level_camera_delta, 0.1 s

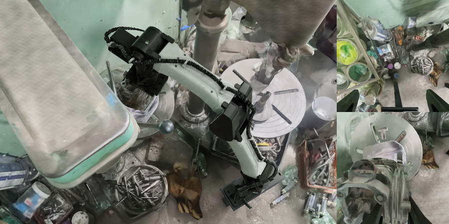R -65 761 418, -8 99 12, 86 13 -49, 33. L -433 663 82, -22 89 40, 87 -1 50, 94. Camera 947, 0 91 41, 100 0 0

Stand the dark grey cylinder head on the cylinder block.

R494499513508503499467 L500500500500500500501
